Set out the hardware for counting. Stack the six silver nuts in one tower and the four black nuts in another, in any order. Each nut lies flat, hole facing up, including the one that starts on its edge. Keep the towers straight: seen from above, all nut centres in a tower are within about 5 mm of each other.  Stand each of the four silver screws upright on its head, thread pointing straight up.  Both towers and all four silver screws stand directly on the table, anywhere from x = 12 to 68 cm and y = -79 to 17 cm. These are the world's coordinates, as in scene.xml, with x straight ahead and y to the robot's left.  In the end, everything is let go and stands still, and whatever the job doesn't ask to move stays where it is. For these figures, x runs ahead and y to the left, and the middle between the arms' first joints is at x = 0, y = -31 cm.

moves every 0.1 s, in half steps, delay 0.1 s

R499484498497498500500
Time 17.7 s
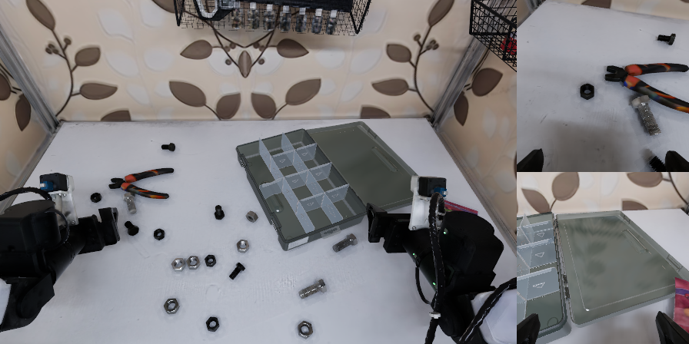C548 R564622341493532595600506505094 L413628339487552585598496518094

R495470497496496498500
R485460492490484498500
R477460491482474497500
R467482486472464495460
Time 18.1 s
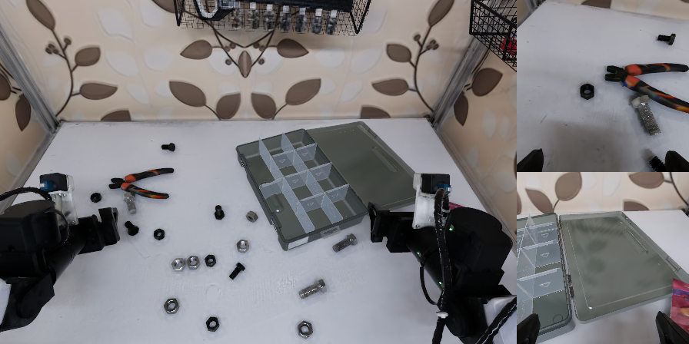C548 R564618340491533594600505508094 L413628339487552585598496518094

R464504476462460493460
R457524468457454489466
R455526462457452489486
R455518462461452488493
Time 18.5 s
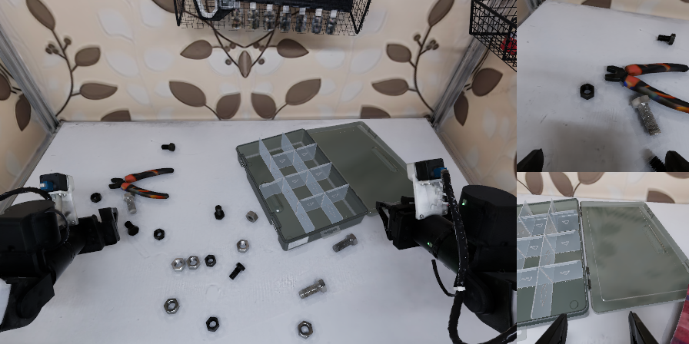C548 R560616338478547585597503523046 L413628339487552585598496518094

R455510462463452487500
R456504461466452484500
R456504461466452484500
R458512457465452483500
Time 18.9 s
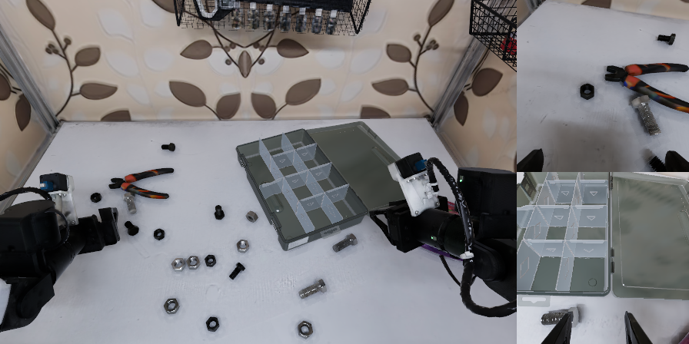C548 R555617334466563570591502542042 L413628339487552585598496518094

R456516454465452483500
R456512451466450482500
R457508452468452480500
R460506453469452479500
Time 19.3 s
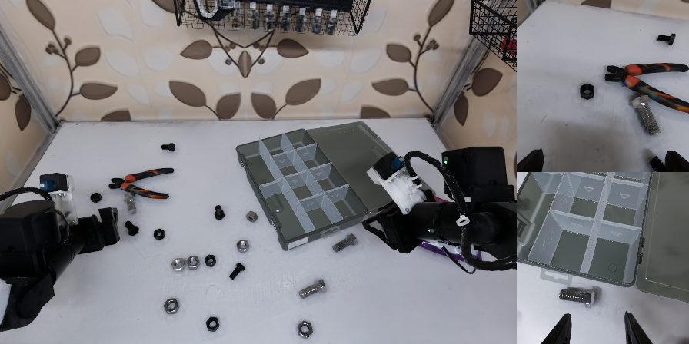C548 R550619330461576552580500560042 L413628339487552585598496518094

R461508451469452476500
R466508450471454475500
R471510451473456471500
R474508451474456469500
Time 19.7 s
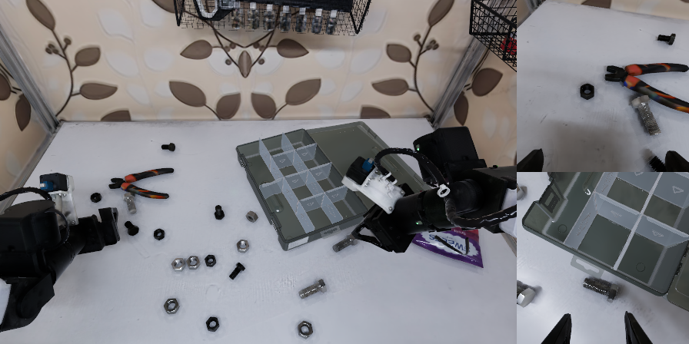C548 R544619326460585533564500577042 L413628339487552585598496518094

R478508453474458467500
R480506454476458465500
R483506452477458464500
R486506452479458463500
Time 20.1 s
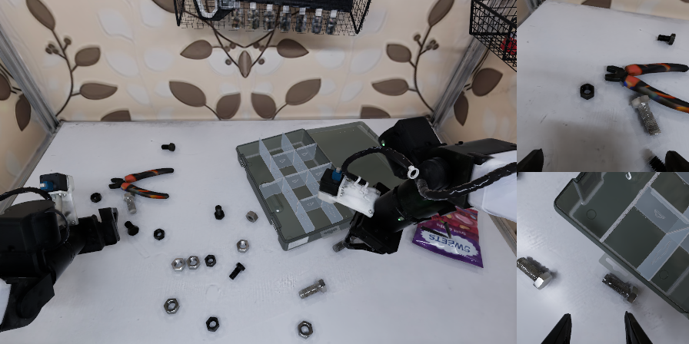C548 R539620322468593518546499589042 L413628339487552585598496518094

R488506452479460463500
R488504452480460461500
R490502454483460462500
R491502455486460459500
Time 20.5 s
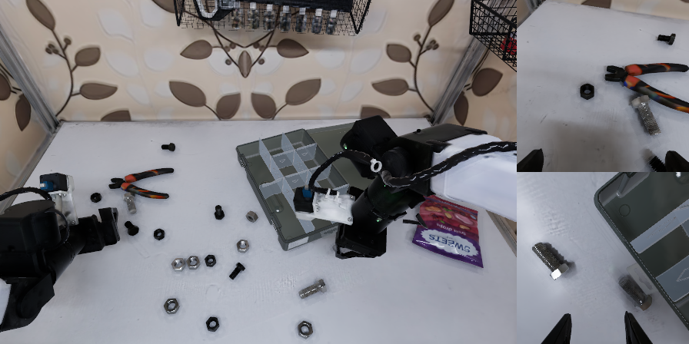C548 R534621318482598507526498597042 L413628339487552585598496518094

R492502457488460458500
R495502457488460458500
R496500459489460457500
R499498459492460457500
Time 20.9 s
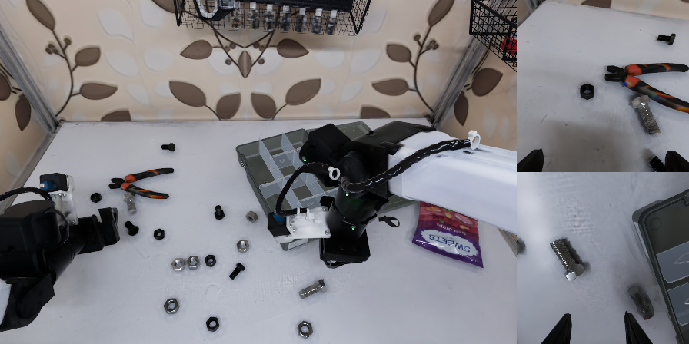C548 R529622314497600503505497600042 L413628339487552585598496518094

R498498460494460455500
R499498459495460454500
R500496463498462454500
R503500466499464456500
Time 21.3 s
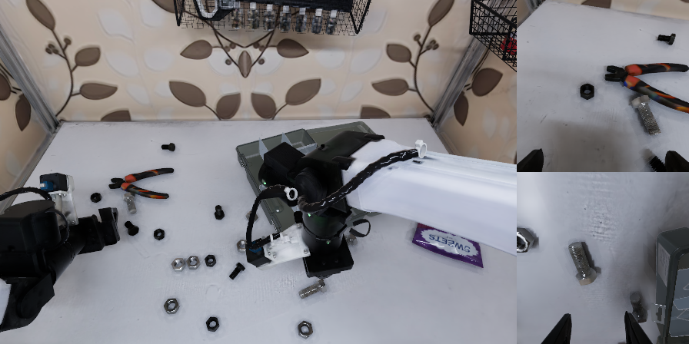C548 R524623310514599506483496598042 L413628339487552585598496518094

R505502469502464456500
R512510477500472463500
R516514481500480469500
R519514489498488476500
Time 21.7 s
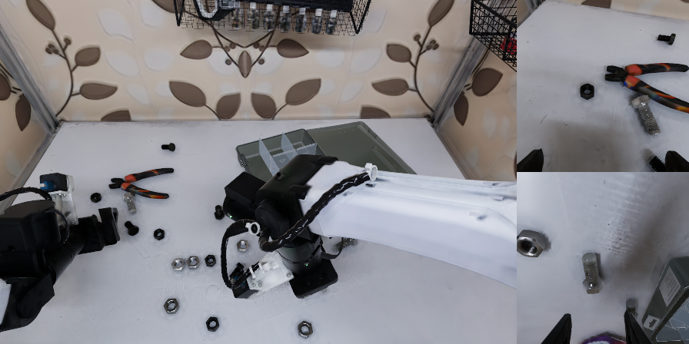C548 R520625306526596513466496594042 L413628339487552585598496518094

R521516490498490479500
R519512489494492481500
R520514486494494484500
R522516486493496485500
